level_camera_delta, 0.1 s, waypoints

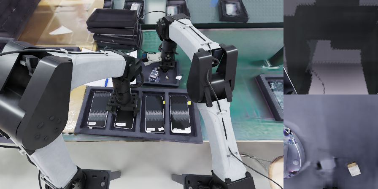R 100 533 428, 0 100 0, 11 0 99, 7. L -84 529 202, -4 96 -29, 100 3 -4, 80. Camera 551, -2 88 48, 100 3 0

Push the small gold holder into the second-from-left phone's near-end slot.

R499505495496499499493 L503498526502505498501
